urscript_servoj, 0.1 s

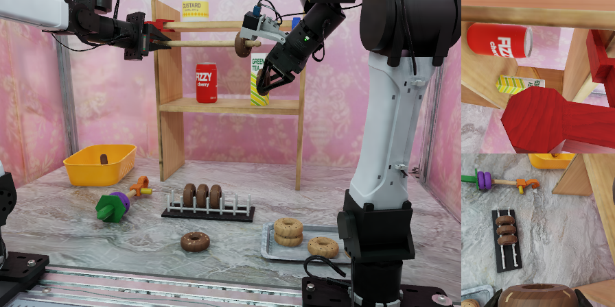R joints 16 81 88 -62 -31 -61, 305 -128 300, 33 63 -70, 94 -16 29, 55. L joints -14 82 75 -3 25 -89, 425 121 378, 75 -64 -16, 16 -7 99, 13. Camera -508 -185 358, 96 15 -25, 16 -99 0
servoj([0.2805, 1.4218, 1.5427, -1.0783, -0.5491, -1.0638]) # right
rq_move(108) # right
servoj([-0.2481, 1.4299, 1.3066, -0.0490, 0.4382, -1.5493]) # left
rq_move(220) # left

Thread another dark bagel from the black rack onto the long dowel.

servoj([0.2451, 1.3756, 1.7075, -1.0787, -0.4116, -1.0153]) # right
rq_move(140) # right
rq_move(255) # left
